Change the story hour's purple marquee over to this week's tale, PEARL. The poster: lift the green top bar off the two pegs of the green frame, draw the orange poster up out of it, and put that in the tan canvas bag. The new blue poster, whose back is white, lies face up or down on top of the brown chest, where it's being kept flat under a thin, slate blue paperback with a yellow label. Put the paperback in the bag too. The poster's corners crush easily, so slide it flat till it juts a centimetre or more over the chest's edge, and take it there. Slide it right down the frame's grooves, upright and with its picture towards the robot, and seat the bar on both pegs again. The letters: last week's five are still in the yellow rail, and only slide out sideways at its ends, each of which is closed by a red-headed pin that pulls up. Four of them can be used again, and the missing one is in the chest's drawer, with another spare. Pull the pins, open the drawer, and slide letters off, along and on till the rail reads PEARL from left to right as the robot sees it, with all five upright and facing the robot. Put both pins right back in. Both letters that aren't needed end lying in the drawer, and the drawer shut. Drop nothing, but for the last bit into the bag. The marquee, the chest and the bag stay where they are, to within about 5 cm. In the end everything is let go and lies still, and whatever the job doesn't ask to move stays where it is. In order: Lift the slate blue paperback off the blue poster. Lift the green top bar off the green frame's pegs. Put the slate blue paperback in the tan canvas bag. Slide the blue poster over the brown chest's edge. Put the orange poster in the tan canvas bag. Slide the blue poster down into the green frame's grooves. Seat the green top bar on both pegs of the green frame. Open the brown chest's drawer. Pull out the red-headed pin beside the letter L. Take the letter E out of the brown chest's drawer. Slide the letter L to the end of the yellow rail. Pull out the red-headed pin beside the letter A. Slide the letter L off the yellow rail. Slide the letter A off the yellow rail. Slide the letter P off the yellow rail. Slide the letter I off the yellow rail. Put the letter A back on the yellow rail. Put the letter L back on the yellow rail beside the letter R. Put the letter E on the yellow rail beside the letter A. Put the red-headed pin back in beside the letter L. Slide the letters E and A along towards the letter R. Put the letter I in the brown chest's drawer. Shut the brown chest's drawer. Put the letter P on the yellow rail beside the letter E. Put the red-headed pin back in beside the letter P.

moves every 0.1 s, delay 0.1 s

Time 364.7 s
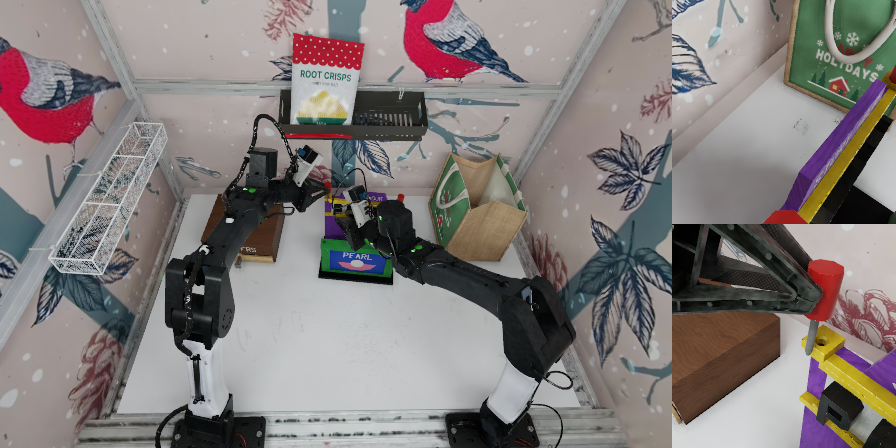C551 R505667395436532570574499568029 L495659412578539548555491417016

R502502499499500499500 L505478502511503498490
R502503499 L505478502511504498490
R502503498 L506478501511504498490
R502503498 L506478501511504498490
R502503499 L506478501511504498490
R502503499 L506478501511504498490
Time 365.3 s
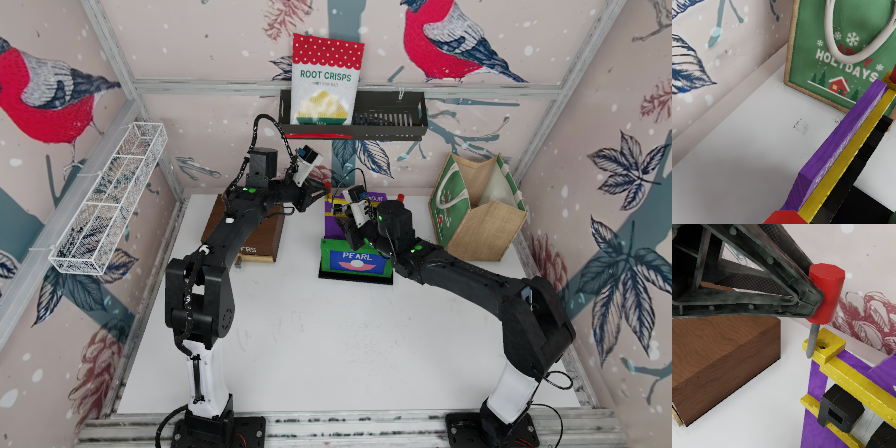C551 R505667395436532570574499568029 L496659412579539548555491417016

R502502499 L505479502510503498490
R501501499 L504482502509502498490
L502486501506501499490
L501492499
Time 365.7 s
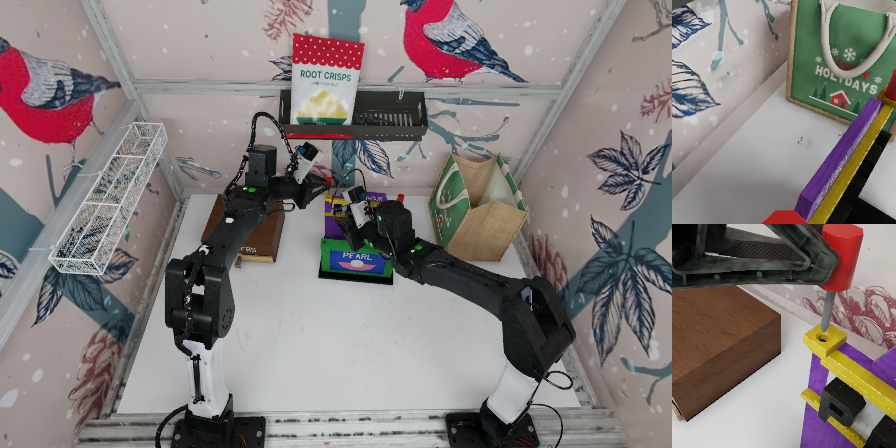C551 R505668395436534569574500568029 L496655413580534549553497415016

R501498500 L500496498
R500498500 L499498498
R501498500 L499499498
R500498500 L499498498
R500498500 L500499498
R500498500 L500499498
R501498500 L500499498
R501498500 L499499498
R500498500 L499499498
R500498499 L499499498
R500498500 L500499498
R500498500
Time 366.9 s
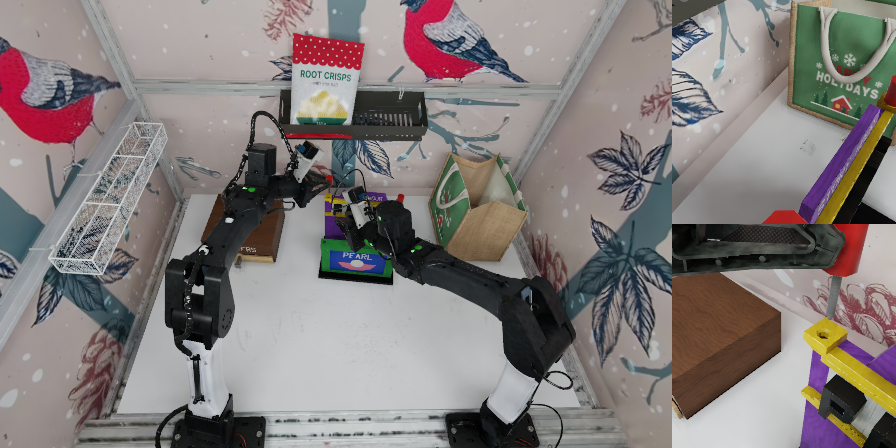C551 R505668395436534569574500568029 L496654413580532550553499415016

R500498500
R500498500
L500502500
L500502500
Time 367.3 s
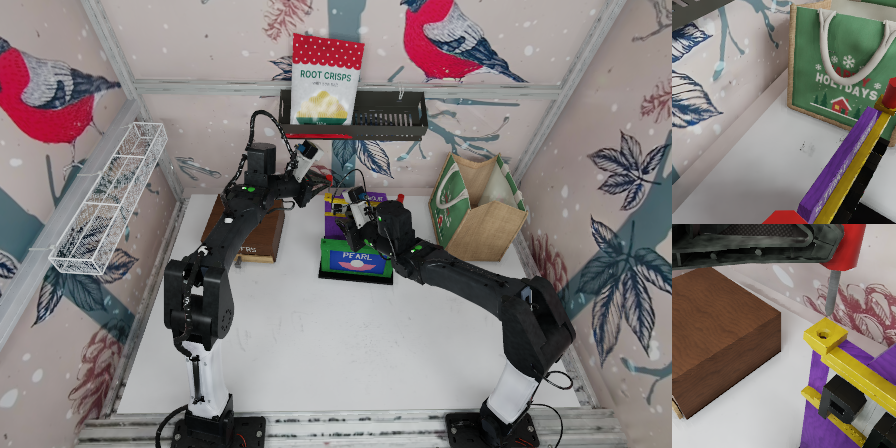C551 R505668395436534569574500568029 L496653413580532550553499415016

L499504501
L498505501
L497506502
L498507501
L498507501
L498507502
L498506502
L497506503502500499490
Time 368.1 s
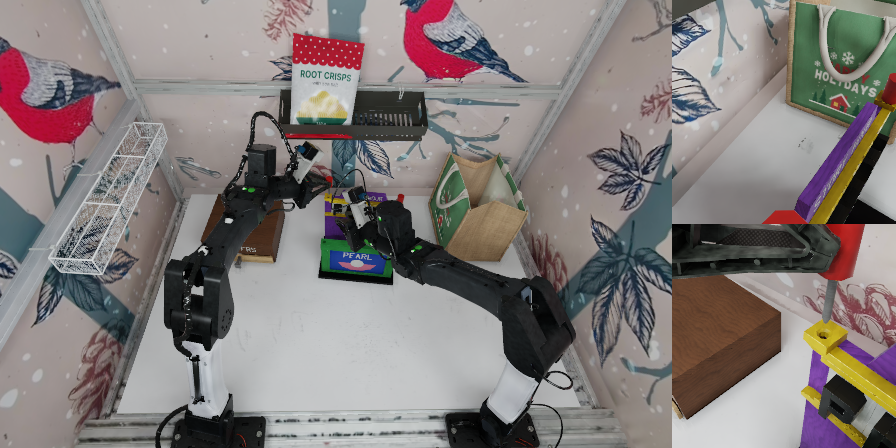C551 R505668395436534569574500568029 L496655412580533549553498415016

L497506503
L497503503
L498501503
L498502502
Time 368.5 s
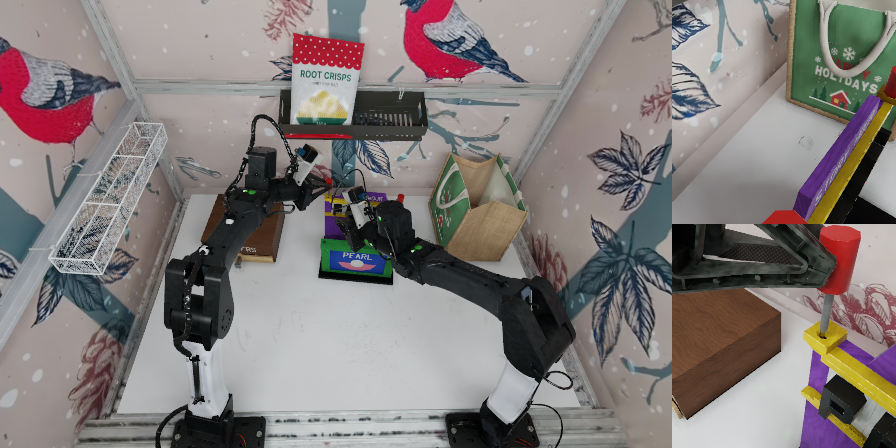C551 R505668395436534569574500568029 L496656413580533549553498415016

L498505502
L498506501
L499505501
L499506501
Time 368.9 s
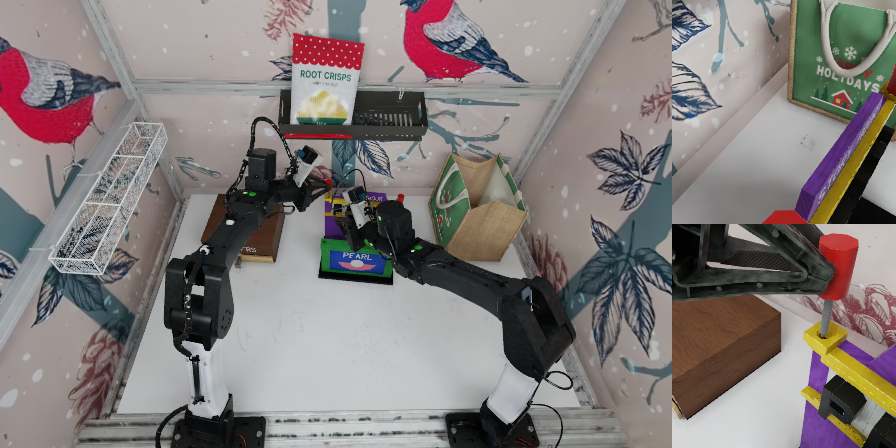C551 R505668395436534569574500568029 L496658413580532550553499415016

L499507501
L499508501
L499509500
L499510500
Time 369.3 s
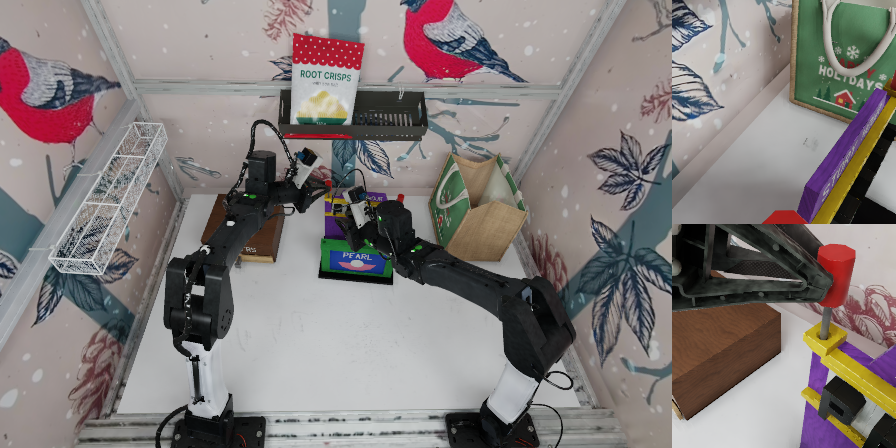C551 R505668395436534569574500568029 L496659413580531550553500415016

L500508500
L500507500
L500506499
L500505500
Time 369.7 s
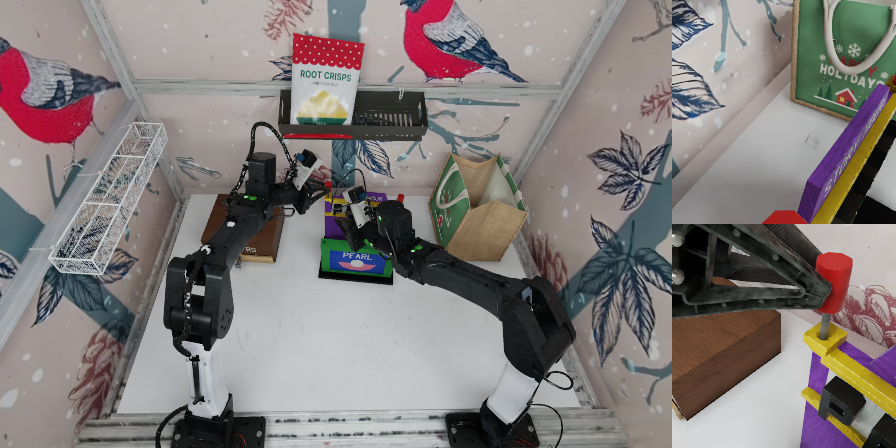C551 R505668395436534569574500568029 L496660413580531551553500415016

L500505500
L500504500
L500504500
L500504500
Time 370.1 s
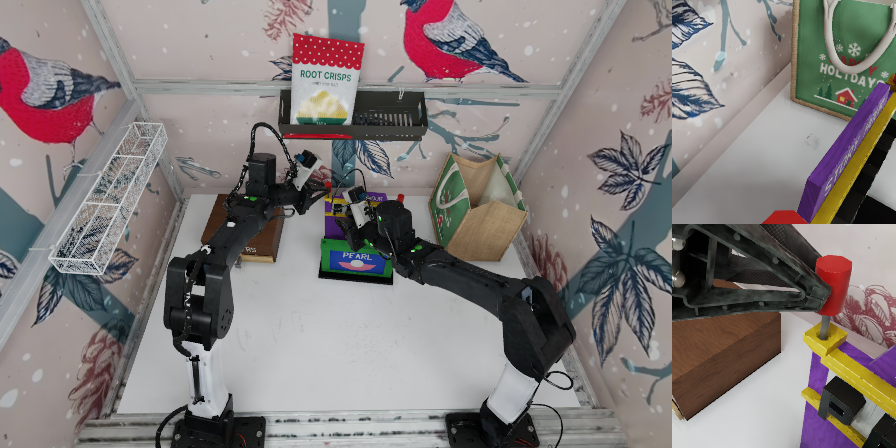C551 R505668395436534569574500568029 L496660413580531551553500415016

L500503499
L500503500
L500503500
L500502499
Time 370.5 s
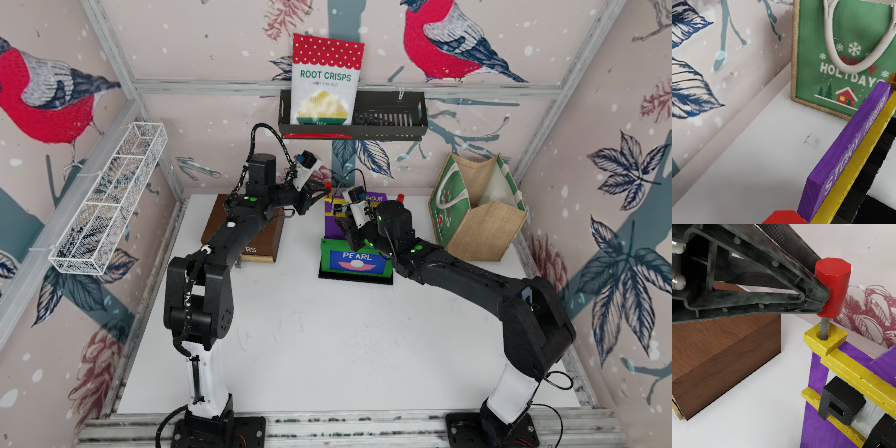C551 R505668395436534569574500568029 L496660413581531551553500415016

L500502499
L500502499
L500502500
L500502500
hold
L500502500
hold
L500504500
L500507500
L500510500
L500513500
L500513500
L500513501
L500515501499499500490
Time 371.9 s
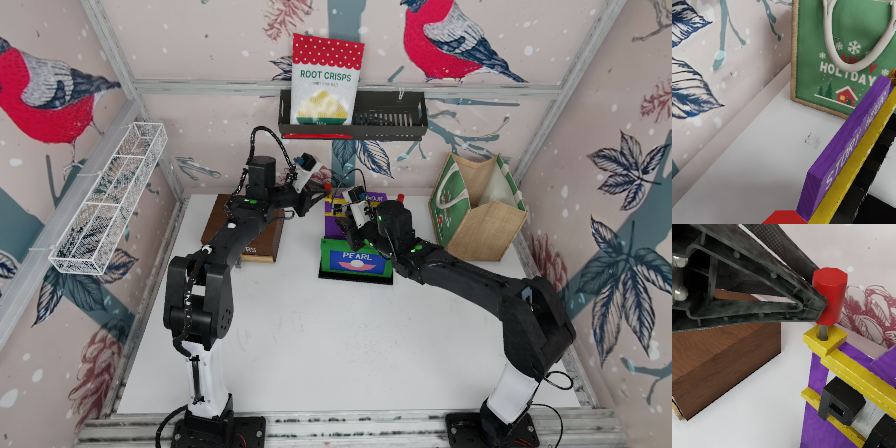C551 R505668395436534569574500568029 L496662413581530551553501415016

L500513501
L500512501
L500509501
L500508501498499500515
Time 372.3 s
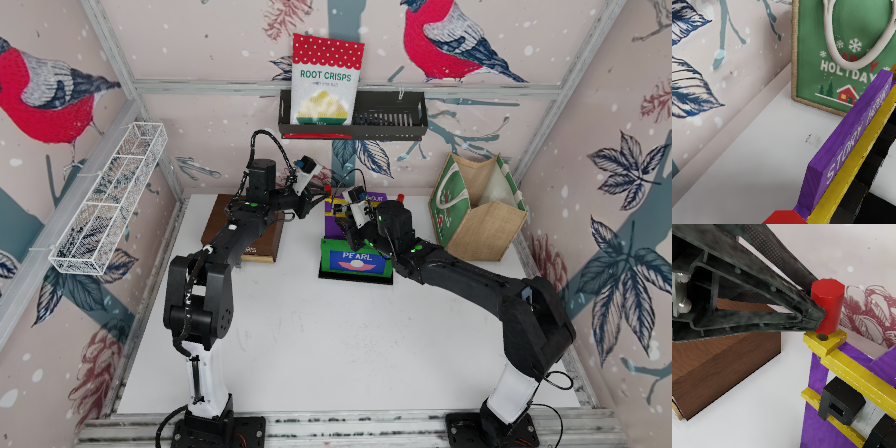C551 R505668395436534569574500568029 L496664413581529551553502415016

L500508501498499501515
L500507501498499501513
L500504502
L500502503
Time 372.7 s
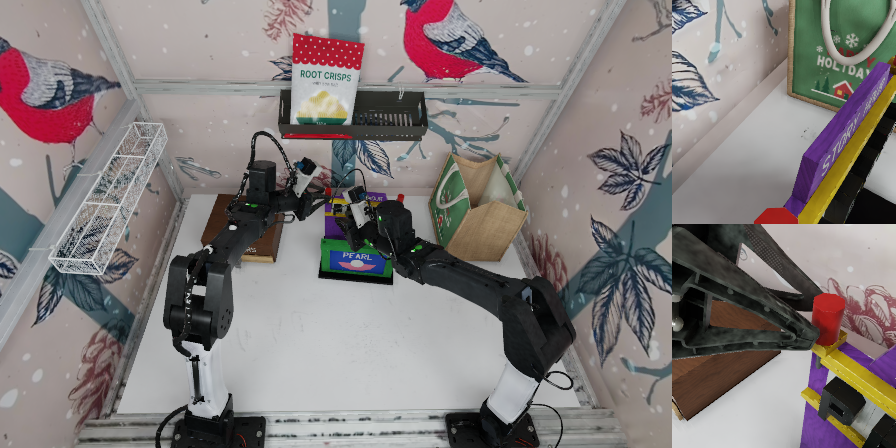C551 R505668395436534569574500568029 L496665412581530550552500415029

L500502503
L500501503
L500501503
L499501503
L499501503
L500500502
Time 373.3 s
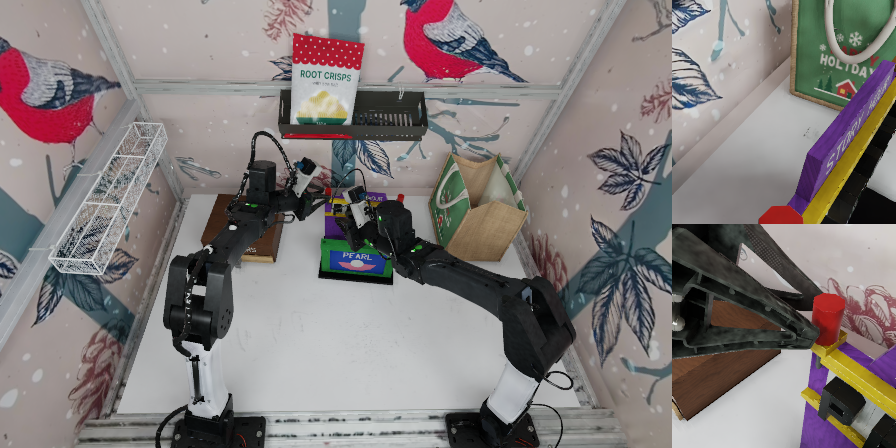C551 R505668395436534569574500568029 L495665413580531551553500415029

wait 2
L500498501
L500498501
L500498500
L500498500
R513500493 L497492497502501499500
R527499486 L494486493
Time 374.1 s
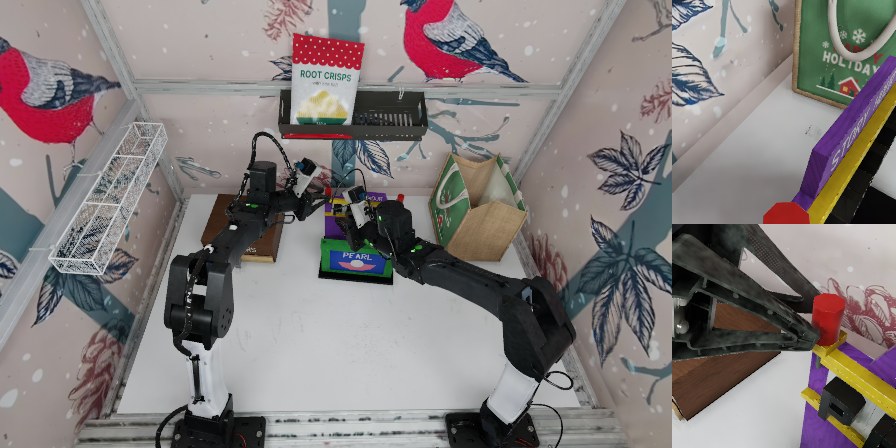C551 R505668395436534569574500568029 L495666413580531551554500416029

R538501479 L492481489502502499500
R531504484 L492481489502502499500
R529510484 L490480487
R528518482497497498500 L490478485502502499500
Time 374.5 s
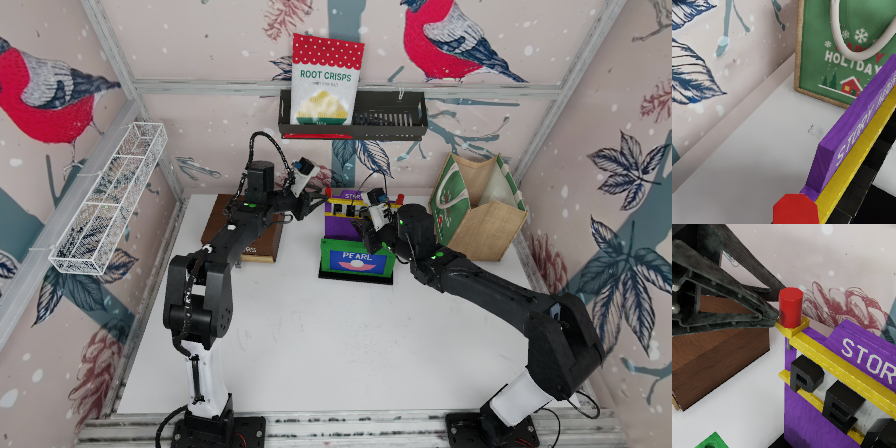C551 R515663391437530571575500566029 L494666413580531551554499416029

R531524479495497496500 L490478484502502499500
R536519479496498497500 L483476478
R536516477497497497500 L477475473
R533519477496497497500 L475476471
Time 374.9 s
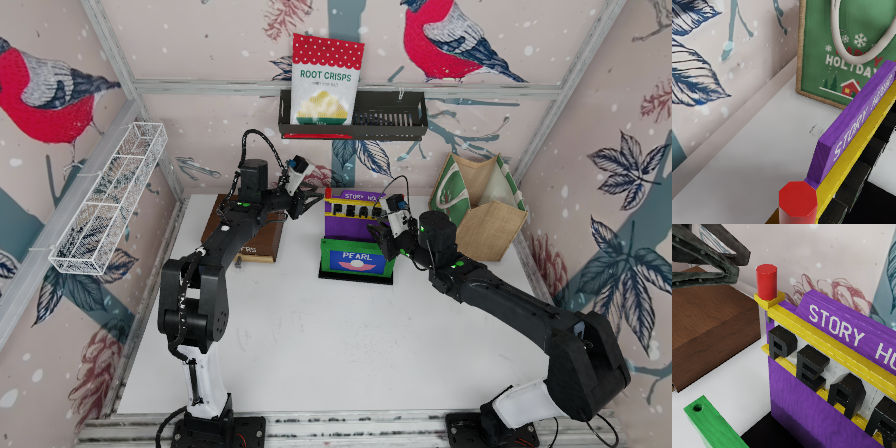C551 R526663386437530572575500566029 L490663411580531552555500416029

R533520477496497497500 L481478462502503500500
R533521477495496497500 L490483452502504500500
R532523476494496497500 L497487447501504500500
R528523478494496497500 L500487451502503499500
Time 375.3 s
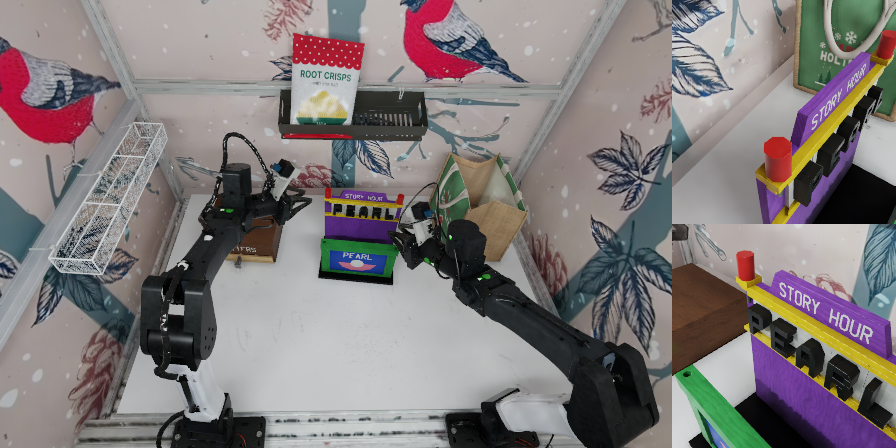C551 R539662381438528573576499565029 L484659402579531553555500417029

R520523480494496497500 L501488459502503499500
R515525483493495497500 L502491466502503499500
R512526486493496497500 L502492472
R510525488493496497500 L502493476
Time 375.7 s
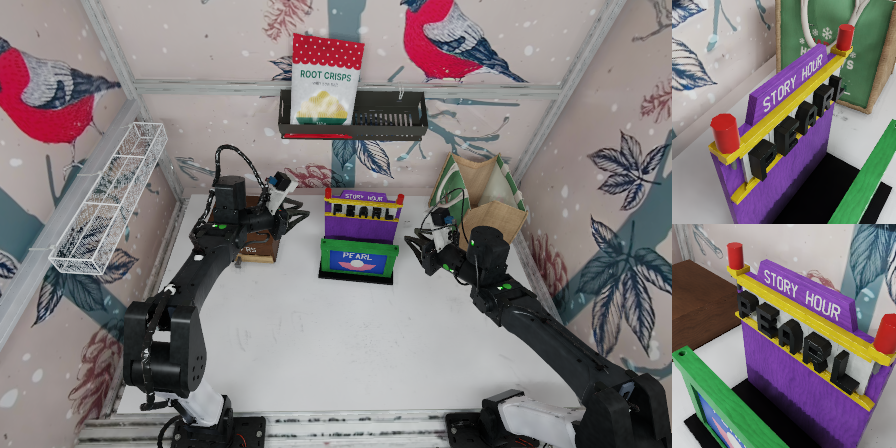C551 R547661377437527573575498566029 L483658392579531552555500416029

R508525488493497497500 L502491478502502499500
R507524489493497498500 L503489480
R506524490493497498500 L503489481
R506524490493497498500 L503491481
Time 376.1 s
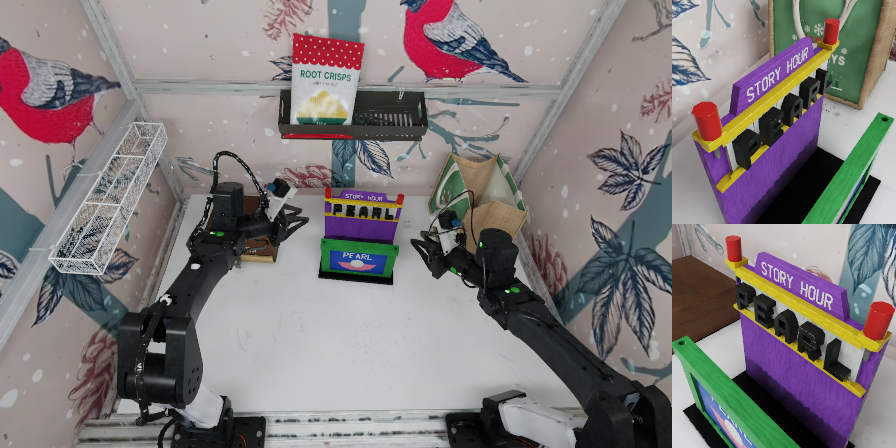C551 R550662376437528572575498566029 L483658387579531552555500416029

R504524492493497498500 L503492484
R502523493493498498500 L502492488
R500522494493498498500 L502492491
R499521495494498498500 L501493492501501499500
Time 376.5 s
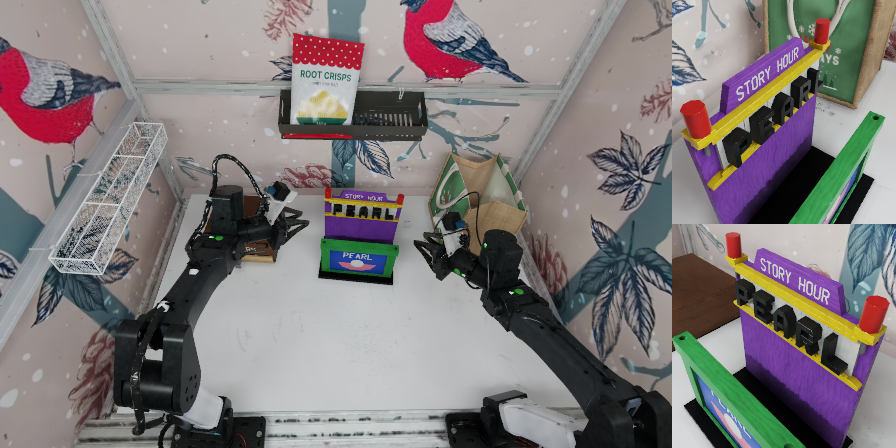C551 R552662375436528572574498567029 L483658385580531552554500416029

R499520496494498498500 L501495492
R499519496495498498500 L501495492
R499519496495498499500 L501495492
R499519496494498499500 L501494492
R499519496494498499500 L501494492
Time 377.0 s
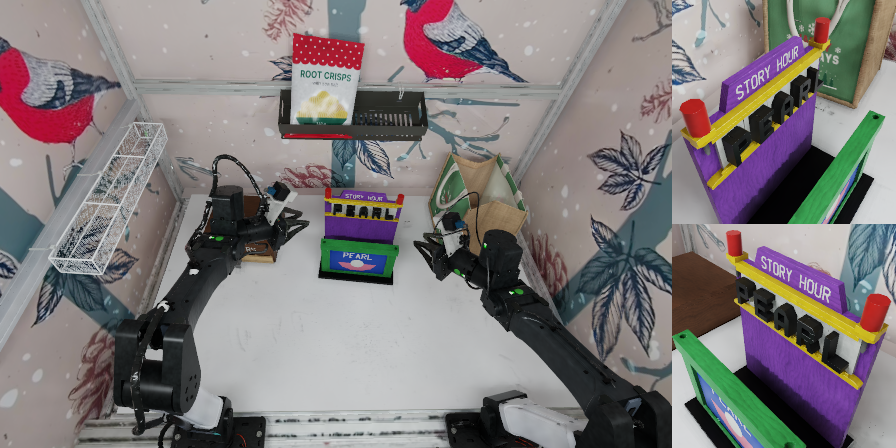C551 R551662375436528571574498567029 L483658385580531552554500416029

R499519496494499498500 L501493493
R500519497495499498500 L501493495
R500516498495499499500 L501496496
R500511499497500499500 L501499498
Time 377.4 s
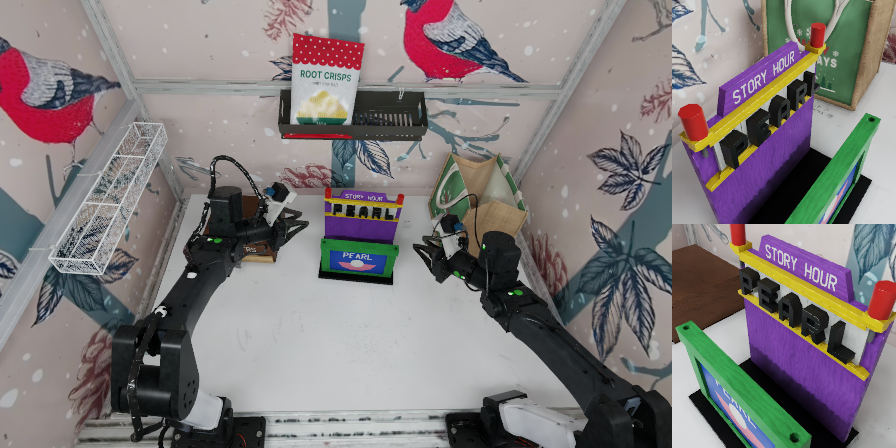C551 R551665374436531570573499568029 L483657384580530552554501416029

R500505501
R500503501
hold
hold
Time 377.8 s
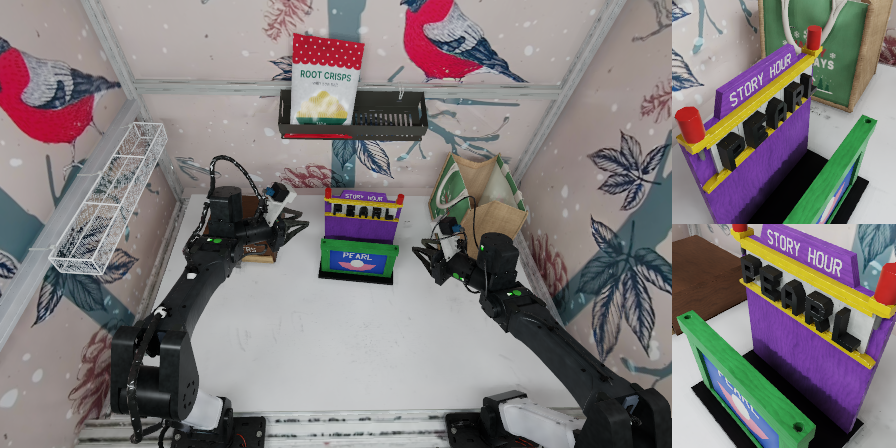C551 R551667374435533569573501568029 L484656383580530552554501416029

hold
hold
hold
hold
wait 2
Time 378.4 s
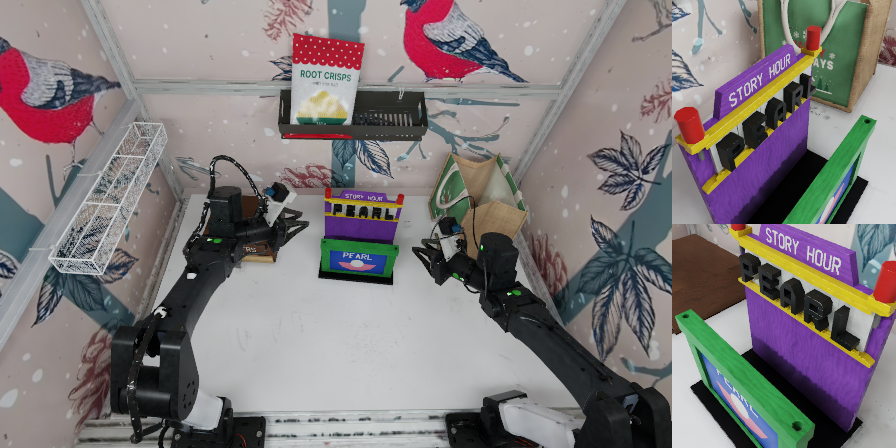C551 R551667374436533569573500568029 L484656383580530552554501416029

hold
hold
hold
hold
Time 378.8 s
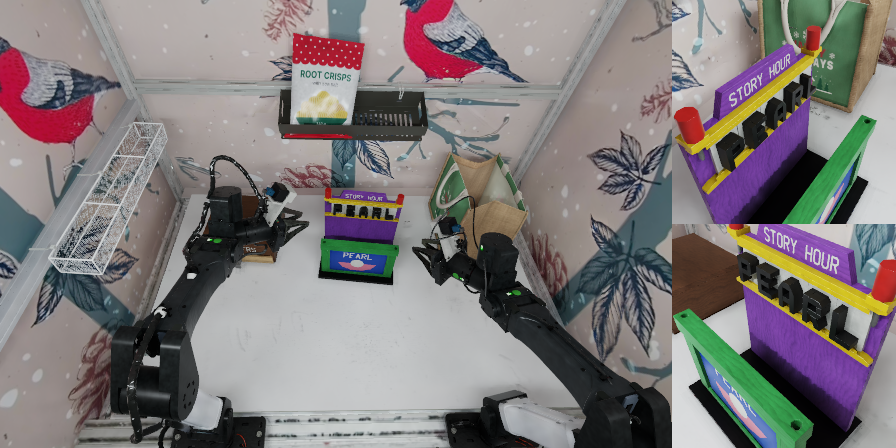C551 R552667374436533570574500568029 L484656383580530552554501416029

hold
hold
hold
hold
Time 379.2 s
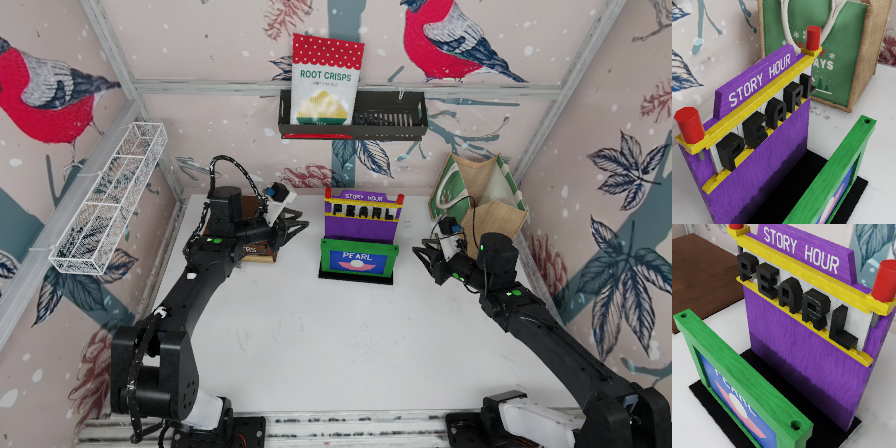C551 R552667374436533570574500568029 L484656383580530552554501416029

done
